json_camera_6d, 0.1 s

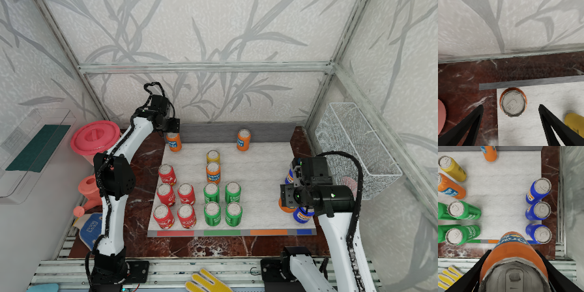R 247 164 693, 0 20 98, 100 -2 1, 66. L -240 -91 995, 5 5 100, 100 4 -5, 83. Camera 877, -1 -64 -77
{"right": {"position": [0.247, 0.164, 0.693], "rotation": [-0.018, -0.979, 0.201, 1.000, -0.017, 0.008], "gripper": 0.066}, "left": {"position": [-0.240, -0.091, 0.995], "rotation": [0.042, -0.998, 0.048, 0.998, 0.040, -0.051], "gripper": 0.083}}

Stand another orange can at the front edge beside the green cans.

{"right": {"position": [0.247, 0.160, 0.693], "rotation": [-0.026, -0.982, 0.188, 1.000, -0.025, 0.005], "gripper": 0.050}, "left": {"position": [-0.240, -0.088, 1.000], "rotation": [0.045, -0.997, 0.058, 0.998, 0.042, -0.054], "gripper": 0.084}}
